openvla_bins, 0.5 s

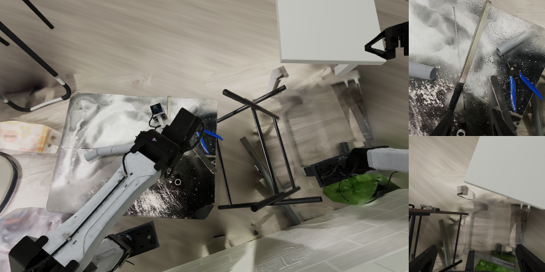R 448 -231 496, -16 -23 96, 95 -30 8, 95. L -103 16 638, -13 -10 99, 93 -34 9, 45. Camera 749, 0 -23 -97

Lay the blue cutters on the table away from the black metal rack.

128 128 128 128 128 128 255 172 123 159 124 128 124 85
